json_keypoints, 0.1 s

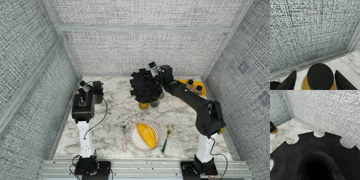R 519 -18 252, 70 61 -39, 65 -76 -1, 38. L 505 485 96, 34 92 -19, 94 -35 -1, 67. Camera -126 66 888, 63 0 -77, 0 -100 0
{"right": {"points": [435.7, -90.5, 298.2, 500.3, 4.1, 252.3, 538.0, -39.5, 251.6]}, "left": {"points": [463.9, 374.7, 119.5, 546.2, 469.5, 96.2, 464.4, 500.4, 96.8]}}

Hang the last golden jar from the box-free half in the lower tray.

{"right": {"points": [435.8, -90.5, 298.2, 502.4, 1.7, 252.3, 536.1, -37.4, 251.6]}, "left": {"points": [466.5, 374.9, 120.4, 552.1, 466.9, 97.7, 471.2, 500.5, 97.7]}}
